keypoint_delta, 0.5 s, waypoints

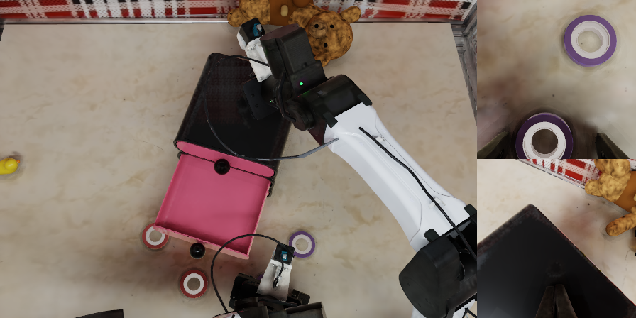R 38 688 423, -34 74 58, 86 0 51, 0. L 72 866 84, 16 87 47, 95 -1 -30, 80. Camera 885, 1 93 37, 100 -1 0

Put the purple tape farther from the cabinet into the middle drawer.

R500511501504507493504507493 L497502500498505498490500501
